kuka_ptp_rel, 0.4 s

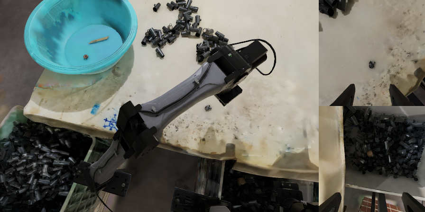R joints -73 84 43 -34 -1 7, 92 -451 26, 11 -22 -97, -98 -19 -7, 92. L joints -41 133 139 -77 2 -3, 388 -155 157, 22 -23 -95, -64 -77 4, 53. Camera 103 -8 700, 32 8 -94, 25 -97 0

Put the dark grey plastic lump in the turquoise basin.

R: GRIP(92.0)
L: PTP_REL {A1 0.02, A2 3.37, A3 -3.38, A4 2.50, A5 0.09, A6 -0.30}
L: GRIP(53.7)
